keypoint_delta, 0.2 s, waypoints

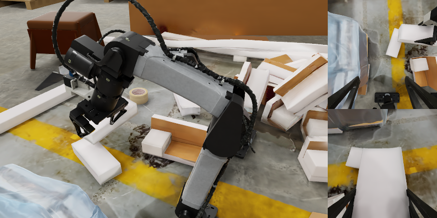R -227 536 783, -40 79 -46, -77 -2 63, 87. L -177 374 519, -41 87 26, 51 -2 86, 93. Camera 684, 0 54 84, 100 0 0

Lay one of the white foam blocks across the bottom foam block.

R469517434463487496490490511 L500500500
